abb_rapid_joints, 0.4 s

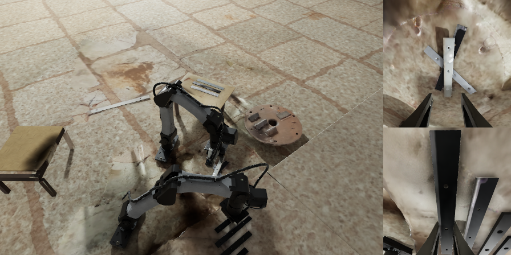R joints 16 131 125 -85 0 -40, 424 -112 115, -2 -2 -100, 83 -56 0, 21. L joints -9 90 63 -56 3 86, 294 175 96, 13 -8 -99, -99 7 -14, 45. Camera 408 -583 1112, -21 66 -72, 95 31 0
T_ROB_R: MoveAbsJ [15.9,131.3,124.9,-84.7,0.4,-40.2], vmax, fine, tool0;
T_ROB_R: g_MoveTo 21.1;
T_ROB_L: MoveAbsJ [-8.6,89.7,63.4,-55.6,3.4,85.8], vmax, fine, tool0;
T_ROB_L: g_MoveTo 45.1;

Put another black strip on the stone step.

T_ROB_R: MoveAbsJ [15.9,131.2,124.9,-84.9,-0.3,-40.3], vmax, fine, tool0;
T_ROB_R: g_MoveTo 32.8;
T_ROB_L: MoveAbsJ [-8.9,90.4,59.9,-51.6,3.3,85.4], vmax, fine, tool0;
T_ROB_L: g_MoveTo 44.7;
